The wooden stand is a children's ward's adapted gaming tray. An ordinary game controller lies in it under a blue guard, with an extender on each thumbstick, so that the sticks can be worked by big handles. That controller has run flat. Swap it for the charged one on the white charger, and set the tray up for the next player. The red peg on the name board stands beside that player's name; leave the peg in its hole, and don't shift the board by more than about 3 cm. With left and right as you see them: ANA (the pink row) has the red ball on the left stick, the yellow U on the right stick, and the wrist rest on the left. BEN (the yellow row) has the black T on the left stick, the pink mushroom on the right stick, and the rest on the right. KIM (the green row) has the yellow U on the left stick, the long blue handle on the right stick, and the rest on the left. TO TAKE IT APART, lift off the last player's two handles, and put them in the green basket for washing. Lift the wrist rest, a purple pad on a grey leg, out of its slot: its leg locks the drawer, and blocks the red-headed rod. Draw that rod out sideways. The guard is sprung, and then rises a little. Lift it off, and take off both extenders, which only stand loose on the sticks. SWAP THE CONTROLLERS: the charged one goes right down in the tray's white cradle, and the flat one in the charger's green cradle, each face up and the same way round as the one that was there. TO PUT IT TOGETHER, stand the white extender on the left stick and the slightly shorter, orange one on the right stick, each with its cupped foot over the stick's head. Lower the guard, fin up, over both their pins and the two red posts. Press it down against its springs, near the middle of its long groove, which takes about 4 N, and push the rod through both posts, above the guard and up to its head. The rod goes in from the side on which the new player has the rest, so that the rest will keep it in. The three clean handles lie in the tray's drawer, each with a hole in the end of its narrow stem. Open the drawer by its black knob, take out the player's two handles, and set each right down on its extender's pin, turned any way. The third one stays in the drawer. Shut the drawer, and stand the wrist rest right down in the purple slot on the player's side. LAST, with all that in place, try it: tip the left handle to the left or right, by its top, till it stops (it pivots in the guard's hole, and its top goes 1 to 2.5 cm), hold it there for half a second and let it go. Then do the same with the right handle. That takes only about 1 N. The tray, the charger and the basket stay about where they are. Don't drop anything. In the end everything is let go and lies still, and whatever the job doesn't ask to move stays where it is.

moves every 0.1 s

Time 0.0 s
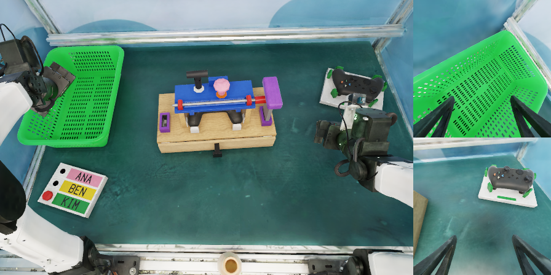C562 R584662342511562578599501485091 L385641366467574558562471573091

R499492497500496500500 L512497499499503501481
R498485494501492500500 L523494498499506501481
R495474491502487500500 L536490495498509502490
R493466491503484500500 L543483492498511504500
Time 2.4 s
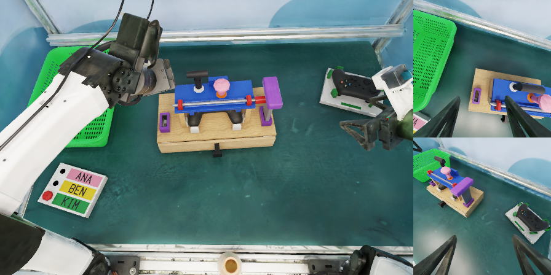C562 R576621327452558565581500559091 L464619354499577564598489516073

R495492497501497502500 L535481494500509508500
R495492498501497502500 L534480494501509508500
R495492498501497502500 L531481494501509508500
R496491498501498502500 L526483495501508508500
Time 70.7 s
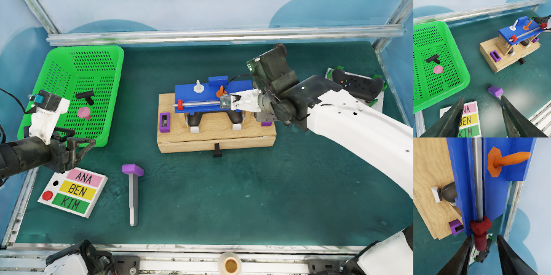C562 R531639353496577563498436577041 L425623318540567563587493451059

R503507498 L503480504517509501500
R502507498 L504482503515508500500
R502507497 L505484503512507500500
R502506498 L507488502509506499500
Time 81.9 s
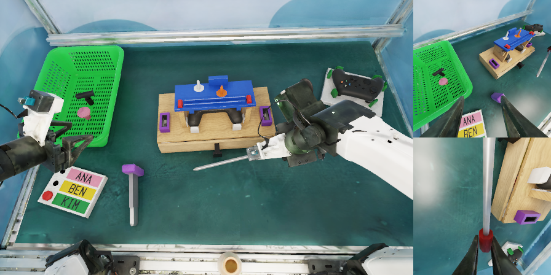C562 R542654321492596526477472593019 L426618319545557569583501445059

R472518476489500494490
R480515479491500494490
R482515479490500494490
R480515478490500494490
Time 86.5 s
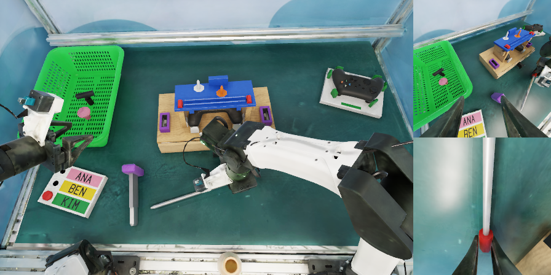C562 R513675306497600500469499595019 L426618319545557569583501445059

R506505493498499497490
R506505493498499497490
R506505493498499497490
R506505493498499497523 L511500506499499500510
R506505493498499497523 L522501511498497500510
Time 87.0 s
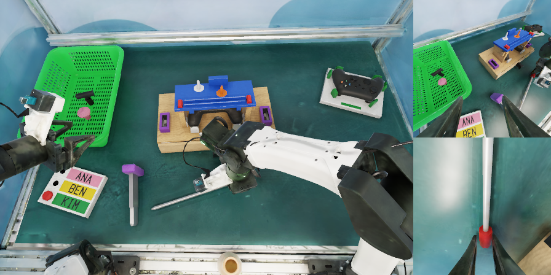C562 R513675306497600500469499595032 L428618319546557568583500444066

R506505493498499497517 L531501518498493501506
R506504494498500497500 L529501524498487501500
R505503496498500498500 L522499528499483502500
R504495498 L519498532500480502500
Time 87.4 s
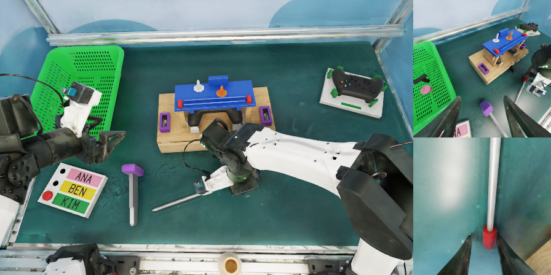C562 R513676305499600499468501595041 L443620323546561565583498444069

R503488499 L518498534500479502500
R502481499 L519497535501479502500
R500472501 L519493537502478502500
R497464504 L520485539505478502500
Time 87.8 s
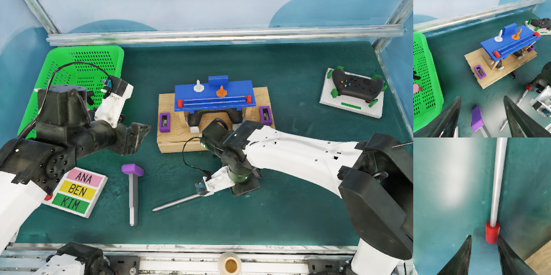C562 R515674304502600496468504595041 L455626328537568563588496453069

R497459504 L522478540507479501500
R503457501503505503500 L524477540508480500500
R509458499504510504500 L525478539507480500500
R514460497505514505500 L526480538507480500500
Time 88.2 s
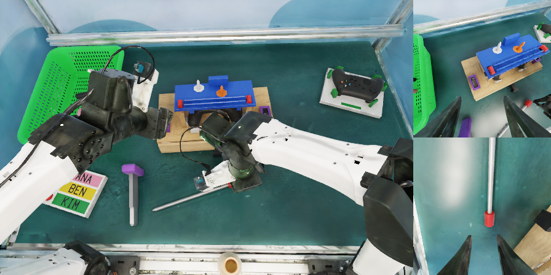C562 R515664303499600498472502596041 L467626337527570566593498463069

R517466496505516505500 L527480537507481500500
R519473494504518505500 L527481535506481500500
R520479495504519504500 L526481534506481499500
R520480498504520505500 L526484532504482500500
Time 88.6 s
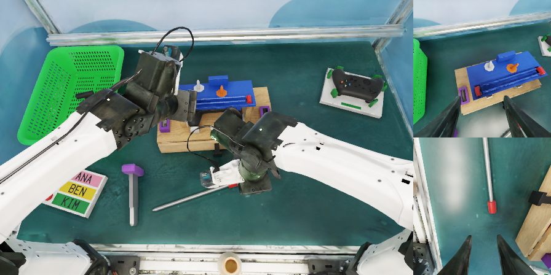C562 R519657300495600502486498599041 L480624346520570569597499474069

R519479502505520505500 L526488530503482501500
R519478504506520505500 L526490528502483502500
R518478507506521506500 L526492527501483503500
R519479509506521505500 L525493525501483503500
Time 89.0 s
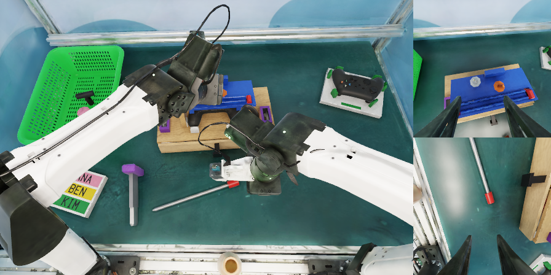C562 R524652299491599506504494600041 L494624354512570570599498485069

R519480511506520505500 L521493523501484503500
R521479516506522506500 L517496519500485504500
R523477520507525506500 L514496517500486504500
R525475523507527507500 L504496511501489505500
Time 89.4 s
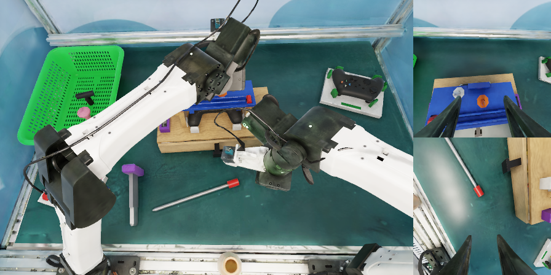C562 R529647303488599512526492596041 L504623361506571570600497495069

R524474523508527508500 L494497504501491505500
R524472524508527508500 L488497499501493506500
R523471525509527509500 L489493501503494504500
R521472528509527509500 L492491503504495504500
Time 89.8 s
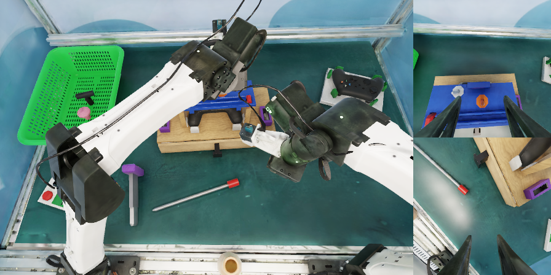C562 R537642308486597519550491586041 L504624360503573568600498498069

R519471532510527510500 L493492503504496504500
R516470536511527511500 L493492503504496504500
R513468540512527512500 L494492504504496504500
R511467543514527513500 L494492504504496504500
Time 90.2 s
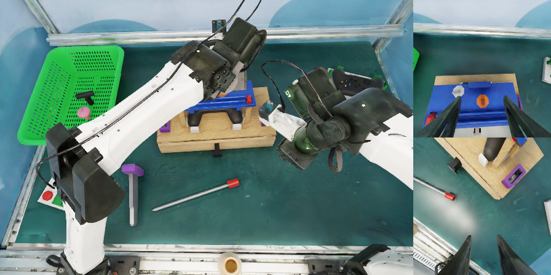C562 R543639314486596525571492570041 L504624360502573568600499498069

R510467546515527514500 L494492504504496503500
R510468546514527513500 L494493504504497503500
R510469545514525513500 L494493504504497504500
R506472539513520510500 L494493504504497504500
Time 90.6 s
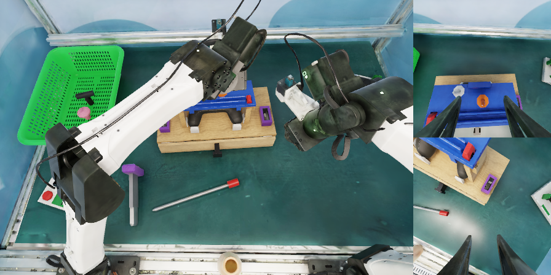C562 R546634323485592535586495550041 L504624360502573568600499498069

R505476535512517509500 L494493504504497503500
R505476532511515508500 L494493504504497503500
R506476532511515507500 L494493504504497503500
R505476531511513507500 L494493504504497503500
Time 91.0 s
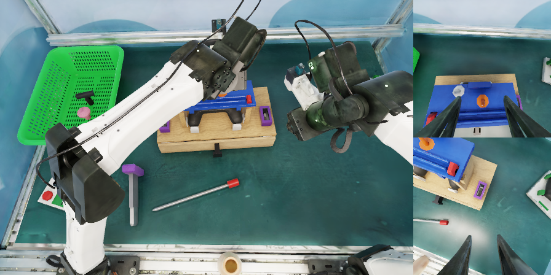C562 R548633327485591539592499539041 L504624360502573568600499499069

R504477528511511506500 L494493504504497503500
R504478527511510505500 L495494503503497503500
R505477527511510505500 L496494503503498502500
R505476528512510505500 L498495502
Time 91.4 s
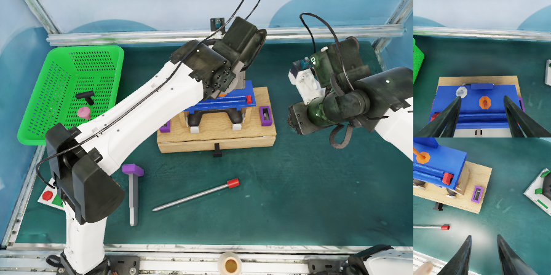C562 R549632330485590541595501532041 L502623361499571570600501501069

R505477527512510505500 L499497501
R504478524511508504500 L500497501
R503479522511506503500 L500497501
R503479521510505502500 L500497501
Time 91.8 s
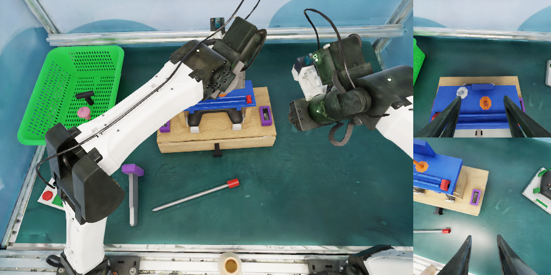C562 R549631331485589542596503528041 L502623361499571570600501501069

R503480520510504502500 L500497501
R503480520510504501500 L500497501
R504480519510504501500 L500497501
R504480519510504501500 L501497500
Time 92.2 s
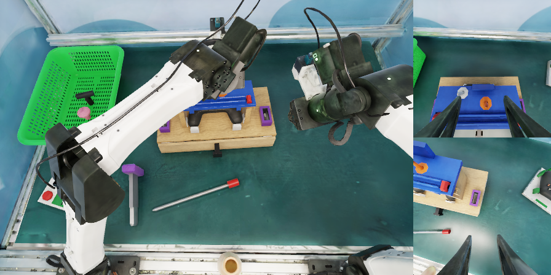C562 R549631332485589543596503528041 L502623361498571570600501501069

R503480518510504501500 L501498500
R503480518510504501500 L501498500
R503480518510504502500 L501498500
R503480518510503502500 L501498500
R503480518510503502500 L502498500
R503480518510503502500 L501498500
R502480518510503502500 L501498500
R502480518510503502500 L501498500
R502480518510503501500 L501498500
R502480518510503502500 L501498500
R502480518510503502500 L501498500
R502480518510503502500 L501498501
R502480518510503502500 L501498501
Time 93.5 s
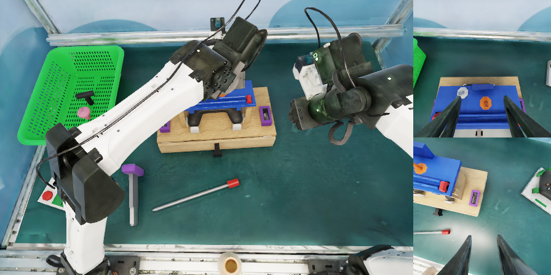C562 R549631332485589543596503527041 L502623361498571571600501501069

R502480518510503502500 L501498501
R502482516509503501500
R502487511507502501500
R501493506504501500500
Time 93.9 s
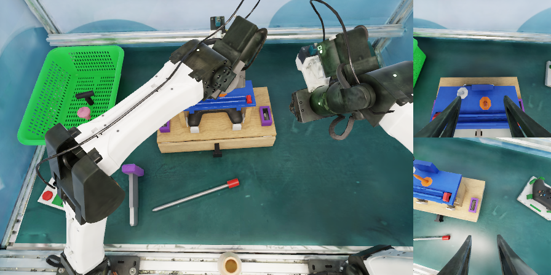C562 R549628336485586549597502525041 L502622361499570571600501501069

R501496503
R501496502
R501496502
R501497502
R501497501
R501497501 L498509504
R501497501 L496516508499499500500
R501497501 L496524510
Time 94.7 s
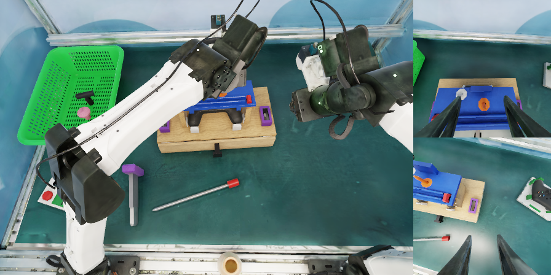C562 R549627336485586550597502525041 L503622362500569572600500501069

R501497501 L496532510
R501497501 L495533509
R501497501 L496530508
R501498500 L497525507
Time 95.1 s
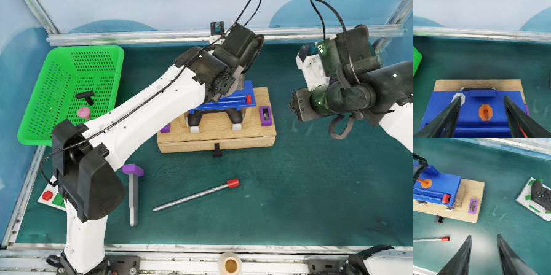C562 R550627336486585550597502525041 L502628364498570572600501502069

R501498500 L498523506
R501498500 L498521505
R501498500 L497522504
R501498500 L497523504
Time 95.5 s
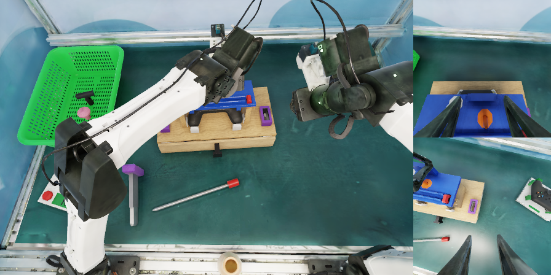C562 R550627337486585550597501525041 L503630366499569573600500502069

R501498500 L497524504
R500498500 L497524503497500501500
R500498499 L496522502497500501500
R500498499 L496518500497500501500
